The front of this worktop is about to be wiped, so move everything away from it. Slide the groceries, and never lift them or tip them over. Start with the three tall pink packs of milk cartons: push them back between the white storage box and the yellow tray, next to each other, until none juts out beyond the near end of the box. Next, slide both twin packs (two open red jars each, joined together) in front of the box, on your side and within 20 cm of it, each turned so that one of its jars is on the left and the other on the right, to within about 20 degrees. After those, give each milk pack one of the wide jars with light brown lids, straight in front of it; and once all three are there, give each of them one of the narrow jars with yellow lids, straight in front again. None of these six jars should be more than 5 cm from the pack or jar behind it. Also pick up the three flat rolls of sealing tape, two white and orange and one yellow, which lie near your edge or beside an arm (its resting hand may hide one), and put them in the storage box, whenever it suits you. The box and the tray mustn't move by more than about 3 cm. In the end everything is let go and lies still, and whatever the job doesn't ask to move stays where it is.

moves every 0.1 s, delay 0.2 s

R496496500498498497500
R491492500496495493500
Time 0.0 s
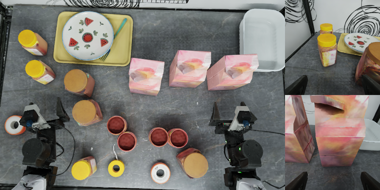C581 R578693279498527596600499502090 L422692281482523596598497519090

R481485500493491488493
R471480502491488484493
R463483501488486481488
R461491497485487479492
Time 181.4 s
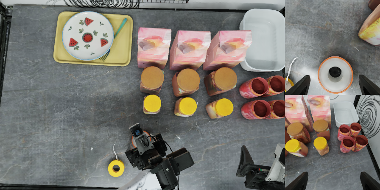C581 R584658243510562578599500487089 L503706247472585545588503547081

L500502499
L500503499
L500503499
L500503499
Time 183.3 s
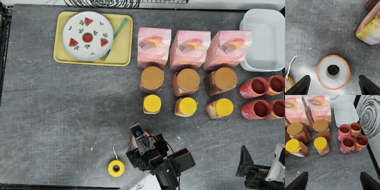C581 R583658243509562578599500489089 L502705247473585545588503547081

R464513494499487500500 L466459506510508498500
R478514495499494500500 L474469509509506499500
R480514497499496500500 L472474510508505500500
R477514498501496500500 L469476509508505501500
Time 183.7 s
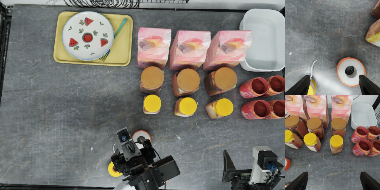C581 R570660242493562578600500508089 L492696244476584549591503541081

R470516499501493500500 L461472507508506501500
R479512500502497500500 L470473507508505500500
R480511502502498501500 L471472508509505500505
R477513503502497501500 L468475507509506502505
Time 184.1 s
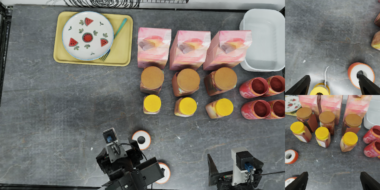C581 R560666240484564576598500520089 L482690245477582552593502537081

R470518502502494501500 L460475505508506503500
R477515502501497500500 L469476506508505501500
R477514503502497501500 L469475507508505501500
R475513504503496501500 L466477506508506503500
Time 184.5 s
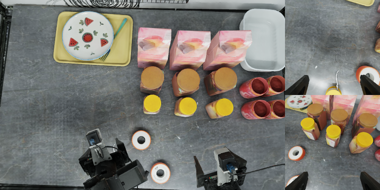C581 R551671239477564574596500529089 L472684245480580557594500533085

R469517502502494501500 L459476505508506503500
R475514502502496501500 L469478505508505502500
R474513503502496502500 L469478505508505503500
R473513503503495502500 L467480504507506504500
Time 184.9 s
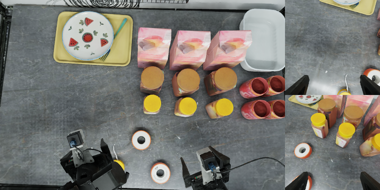C581 R544675239472564572593500536089 L463678246482578560596499529085

R467516502503493502500 L460478503507506504500
R474513502502494501500 L469479503507505503500
R473512503503494502500 L471481502506507503505
R470512503503493503500 L470485502504508504505
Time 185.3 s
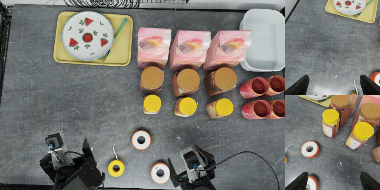C581 R533682238466565568589500546089 L450671246484574565597498526085

R464517500503490503500 L463482501505508503500
R471513500503492502500 L475482502506508501500
R471512500502491503500 L479483503506510501500
R472511501502490503500 L481485505506511501500
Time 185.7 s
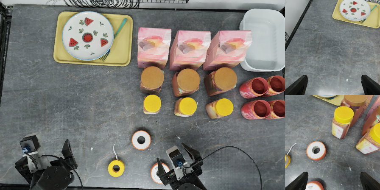C581 R525688239461565565586499552089 L437665246483572568597500524089

R471511501502490503500 L479486506506510501500
R474513499502490502500 L485485506507511501500
R477509498502491502500 L492485507508512501500
R483505498502493503500 L499488509507511500500
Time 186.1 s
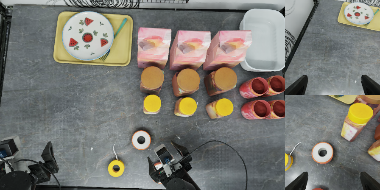C581 R519692240457565562582500557089 L428662245484570569598500522089

R487504499502494502500 L499489509508510500500
R489505499501494501500 L499489510509510500500
R491507498501494500500 L497489509510508500500
R492509498500494500500 L497488509511508500500
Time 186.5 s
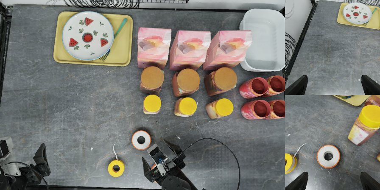C581 R513695240451563560578500563089 L424661245488570570599501516089

R493508499501495500500 L498488510511508501500
R493509500500495500500 L497488510511508501500
R494508499500495500500 L498487511511507501500
R496506499500496500500 L500487510510506501500
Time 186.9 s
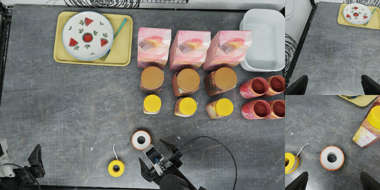C581 R511696240448563558575500566089 L421661244490569572599500513089

R498504500 L503486510510506501500
R500504500 L503486510510505501500
R501504500 L501486510510503501500
R502504500 L501487510510502501500
